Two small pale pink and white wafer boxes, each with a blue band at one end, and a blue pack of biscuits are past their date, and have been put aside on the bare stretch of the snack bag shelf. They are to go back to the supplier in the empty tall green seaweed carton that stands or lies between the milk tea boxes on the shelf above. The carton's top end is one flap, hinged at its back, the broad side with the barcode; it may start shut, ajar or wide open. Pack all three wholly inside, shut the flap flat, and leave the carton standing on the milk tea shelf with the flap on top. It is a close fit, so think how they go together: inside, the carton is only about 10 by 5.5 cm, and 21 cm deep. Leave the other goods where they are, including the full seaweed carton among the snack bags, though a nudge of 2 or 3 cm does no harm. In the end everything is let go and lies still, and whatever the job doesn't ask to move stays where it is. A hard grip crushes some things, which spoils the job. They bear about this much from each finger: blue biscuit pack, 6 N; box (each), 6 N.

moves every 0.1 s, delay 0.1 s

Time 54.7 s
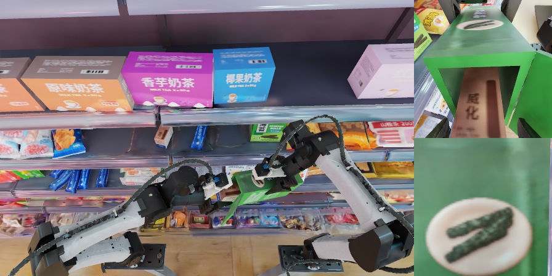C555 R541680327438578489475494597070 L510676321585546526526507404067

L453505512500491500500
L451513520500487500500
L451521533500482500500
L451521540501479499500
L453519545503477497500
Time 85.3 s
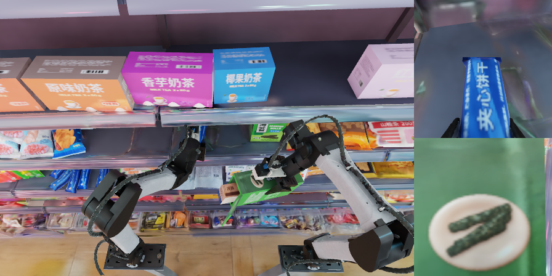C555 R541680327438578488475494597070 L488698388519541589598502478045

hold
hold
L500502499
L500502499
hold
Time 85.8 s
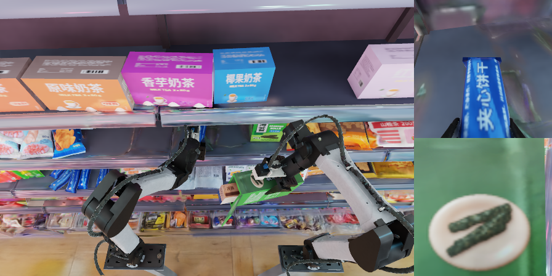C555 R541680327438578488475494597070 L488698388519540589598502478045

hold
hold
L499498487499504500500
L497495473499507501500
L497489456499515502500
L500484447498522504500
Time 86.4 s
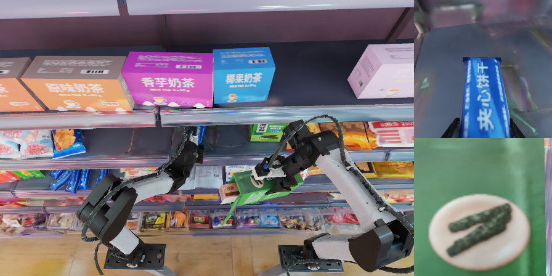C555 R541680327438578488475494597070 L486696381523540589597501474045

L502484441497530506500
L504487437495535508500
L505493433493538511500
L504499431491539512500
L504503428490540513500
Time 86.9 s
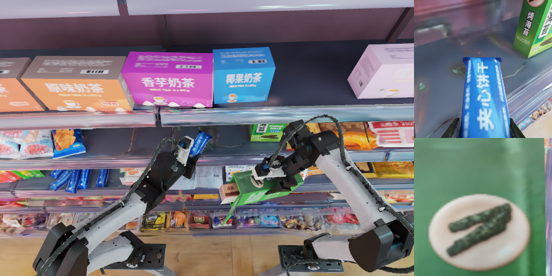C555 R541680327438578488475494597070 L486680359553536577581505442045

L504505426489541514500
L504501425490541513500
L504491424491541511500
L502484425492538509500
L501481425492535508500
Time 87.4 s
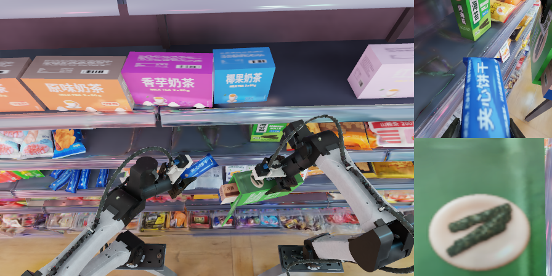C555 R541680327438578488475494597070 L486673331577547543544511411045

L504484436492528507500
L507488445491522507500
L512497462492516506500
L513502477493510505500
L511507491494505504500
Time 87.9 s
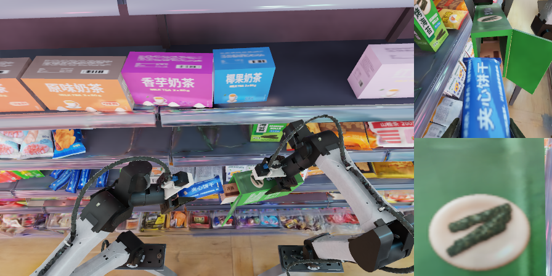C555 R541680327438578488475494597070 L489666316583550524522510403045

L509506498495501503500
L505502501496500502500
L503499501
L502498501
L502497500
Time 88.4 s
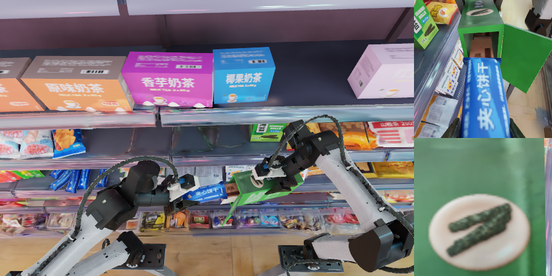C555 R541680327438578488475494597070 L491669315581554522521508402045

L502497500
L502497500
L502497499
L501497499
L500499498
L500500497
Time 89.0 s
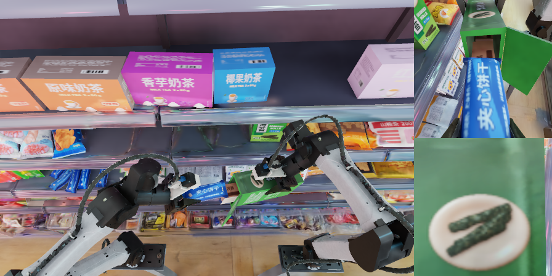C555 R541680327438578488475494597070 L491667316582553522521508403045

L500502497
L499502498
hold
hold
hold
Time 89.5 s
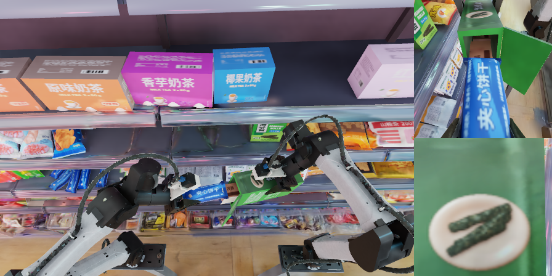C555 R541680327438578488475494597070 L491668315582554520520506402045

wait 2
L503500501
L506501503
L507500504
L508499505
L509497507502498498500
